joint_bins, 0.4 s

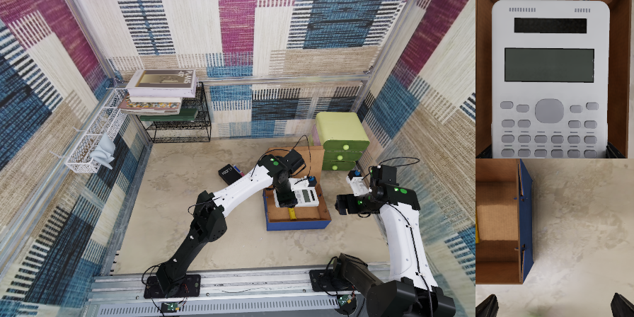R joints -20 59 59 -69 -7 -18, 211 -361 179, 35 0 -94, 0 -100 0, 93. L joints -56 135 137 -71 11 31, 276 -154 149, 2 -39 -92, -100 -2 -1, 79. Camera -109 46 883, 63 0 -78, -3 -100 -3

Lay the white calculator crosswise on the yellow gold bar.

128 128 128 128 128 128 255 127 122 86 166 128 128 103
